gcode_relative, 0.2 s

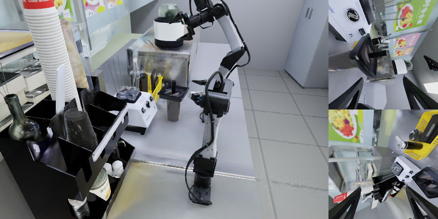R 218 -262 489, 88 16 -44, -41 -20 -89, 92. L 95 -131 233, 89 -47 1, -10 -18 98, 79. Camera 21 929 777, 18 -83 -54, -98 -21 0

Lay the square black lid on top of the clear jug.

T1 G91 G1 X-3.7 Y-0.8 Z1.3 A0.0 B-0.1 C-0.3 S91.8
T2 G91 G1 X-2.0 Y-3.7 Z-5.8 A-3.4 B1.4 C0.7 S77.6
